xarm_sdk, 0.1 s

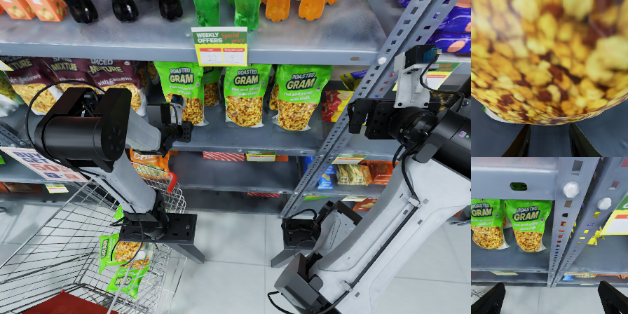R 190 -269 318, 85 1 -52, 2 -100 3, 95. L 360 208 26, 77 -15 -62, -19 -98 1, 42. Camera -139 3 651, 51 2 -86, 5 -100 0
right.set_servo_cartesian([190.3, -268.8, 318.3, 177.2, -58.5, 3.6])
right.set_gripper_position(850)
left.set_servo_cartesian([359.7, 207.9, 26.1, 178.7, -51.3, -9.8])
left.set_gripper_position(380)

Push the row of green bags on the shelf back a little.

left.set_servo_cartesian([356.3, 209.9, 26.2, 178.9, -50.8, -9.6])
left.set_gripper_position(377)
